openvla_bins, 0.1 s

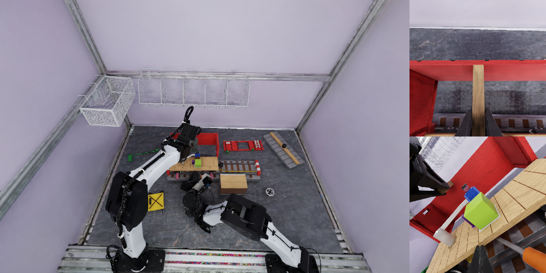R -56 184 851, 1 -76 65, 70 46 54, 0. L -85 33 873, -2 -8 100, 100 0 2, 12. Camera 859, 1 -64 -77

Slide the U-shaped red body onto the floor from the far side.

128 128 128 128 128 128 0 128 129 127 128 128 128 0
